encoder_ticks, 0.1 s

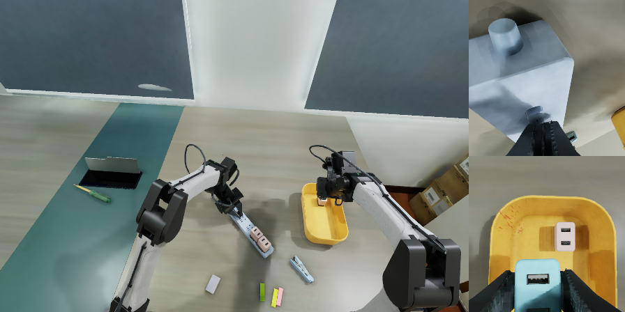R joints 5 97 79 -41 4 6, 429 -281 149, 51 -2 -86, -3 -100 0, 27. L joints -26 132 105 -60 35 -59, 364 24 42, -21 -53 -82, 56 -75 34, 0. Camera -80 39 838, 69 2 -73, 7 -100 3
2110,3157,2949,1582,2092,2114,27,1750,3547,3241,1369,2442,1376,0

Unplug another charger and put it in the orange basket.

2112,3169,2947,1577,2092,2116,0,1752,3568,3231,1360,2389,1375,0
